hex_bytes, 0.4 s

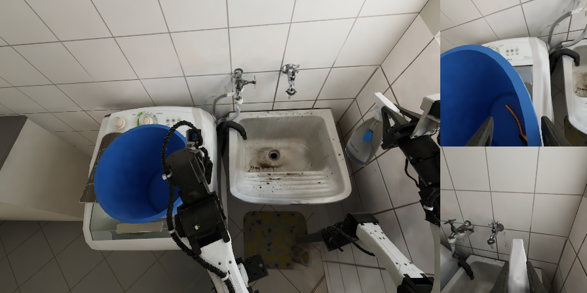R 381 461 314, -19 2 98, 98 -1 19, 18. L -145 530 234, -31 58 75, 93 35 12, 51. Camera 1217, -9 89 45, 100 10 0

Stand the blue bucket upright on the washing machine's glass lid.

92C58B869A117A07B3FE68A877B6848CE9A87D472B
